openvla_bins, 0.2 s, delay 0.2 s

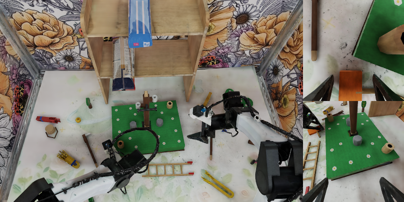R 160 99 916, -82 18 54, 15 -84 52, 93. L -134 254 900, -20 6 98, 89 -41 21, 69. Camera 926, 1 -53 -85

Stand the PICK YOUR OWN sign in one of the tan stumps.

128 128 128 128 128 128 255 128 128 129 127 128 128 154
